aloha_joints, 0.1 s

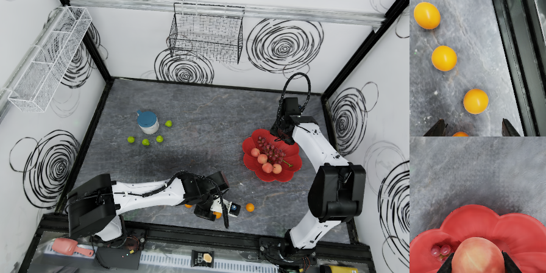R joints 7 107 80 -42 14 34, 432 -294 113, 39 -20 -90, -50 -86 -3, 38. L joints -65 95 58 -33 16 37, 110 -37 73, -11 -40 -91, -97 26 0, 54. Camera -38 4 896, 48 3 -88, 9 -100 2
[-1.129, 1.659, 1.017, -0.577, 0.279, 0.649, 0.59, 0.116, 1.859, 1.404, -0.727, 0.240, 0.601, 0.42]

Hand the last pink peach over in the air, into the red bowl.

[-1.125, 1.668, 1.014, -0.576, 0.277, 0.655, 0.58, 0.102, 1.863, 1.375, -0.751, 0.244, 0.584, 0.24]
